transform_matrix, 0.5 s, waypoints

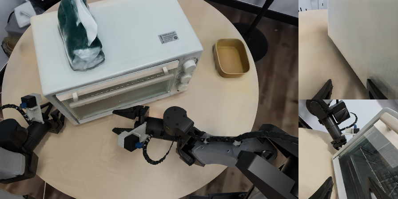R 249 71 142, 25 96 -12, 72 -10 69, 55. L 344 289 49, 89 -35 -31, -29 -93 22, 56. Camera 58 -3 730, 40 -4 -92, -5 -100 2
right matrix: -0.653 0.717 0.245 0.249 0.255 -0.097 0.962 0.071 0.713 0.691 -0.120 0.142; gripper: 0.055
left matrix: 0.362 -0.290 0.886 0.344 0.102 -0.933 -0.346 0.289 0.927 0.216 -0.308 0.049; gripper: 0.056

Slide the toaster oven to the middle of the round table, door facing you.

right matrix: -0.295 0.918 0.264 0.248 0.157 -0.226 0.962 0.131 0.943 0.325 -0.077 0.116; gripper: 0.056
left matrix: 0.319 -0.256 0.912 0.373 0.090 -0.950 -0.298 0.302 0.943 0.178 -0.280 0.052
